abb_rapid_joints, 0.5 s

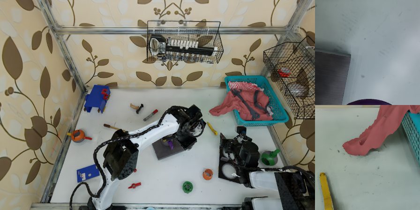R joints 4 77 8 52 4 1, 337 -296 92, 95 0 -30, -1 -100 -1, 94. L joints -50 121 108 -66 8 4, 278 -66 111, 3 -24 -97, -83 -55 11, 46. Camera -120 54 893, 63 2 -78, 1 -100 -2
T_ROB_R: MoveAbsJ [3.6,77.3,7.9,52.3,3.8,0.8], vmax, fine, tool0;
T_ROB_R: g_MoveTo 93.8;
T_ROB_L: MoveAbsJ [-50.3,121.2,108.1,-65.8,8.1,4.2], vmax, fine, tool0;
T_ROB_L: g_MoveTo 46.0;

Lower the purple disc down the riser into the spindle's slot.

T_ROB_L: MoveAbsJ [-43.7,111.0,107.1,-55.3,17.4,-35.2], vmax, fine, tool0;
T_ROB_L: g_MoveTo 0.2;
